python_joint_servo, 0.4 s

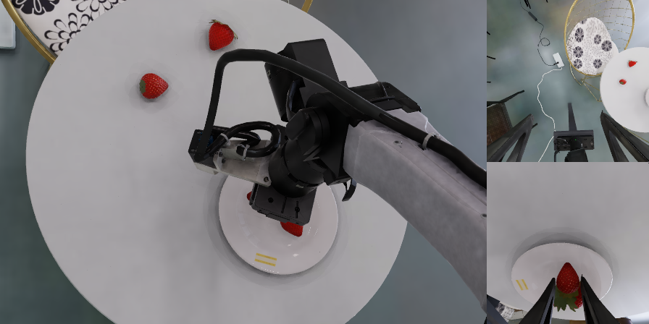R joints 33 97 57 -50 0 -59, 235 -159 32, 0 1 -100, 100 2 0, 33. L joints 11 76 99 -85 7 12, 269 345 320, 49 -2 -87, -3 -100 0, 92. Camera -14 -7 700, 38 -15 -91, 27 -93 26
right.servo_j([0.570, 1.692, 0.995, -0.873, 0.002, -1.023])
right.gripper.move(0.033)
left.servo_j([0.199, 1.328, 1.733, -1.487, 0.127, 0.206])
left.gripper.move(0.092)

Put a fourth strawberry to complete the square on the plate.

right.servo_j([0.568, 1.547, 0.999, -0.896, 0.002, -1.013])
right.gripper.move(0.034)
